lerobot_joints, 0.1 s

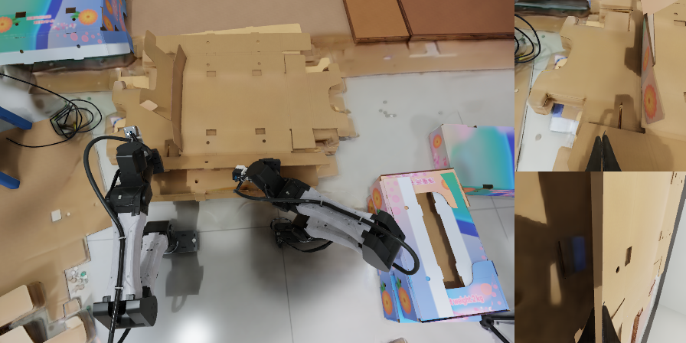R joints 51 48 25 -25 37 -53, 224 -115 127, 80 4 -60, 60 -4 80, 3. L joints -1 38 40 -40 -8 -6, 245 251 212, 78 13 -61, 16 -99 0, 0. Camera -151 -29 1017, 36 -6 -93, -8 -100 3
{"right_j1.pos": 50.7, "right_j2.pos": 48.1, "right_j3.pos": 24.8, "right_j4.pos": -25.1, "right_j5.pos": 36.5, "right_j6.pos": -52.6, "right_grip.pos": 3, "left_j1.pos": -0.7, "left_j2.pos": 38.1, "left_j3.pos": 40.2, "left_j4.pos": -40.2, "left_j5.pos": -7.7, "left_j6.pos": -5.9, "left_grip.pos": 0}

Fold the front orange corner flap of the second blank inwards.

{"right_j1.pos": 50.7, "right_j2.pos": 48.1, "right_j3.pos": 24.8, "right_j4.pos": -25.1, "right_j5.pos": 36.5, "right_j6.pos": -52.6, "right_grip.pos": 0, "left_j1.pos": 0.2, "left_j2.pos": 36.8, "left_j3.pos": 37.8, "left_j4.pos": -38.8, "left_j5.pos": 1.5, "left_j6.pos": 1.8, "left_grip.pos": 0}
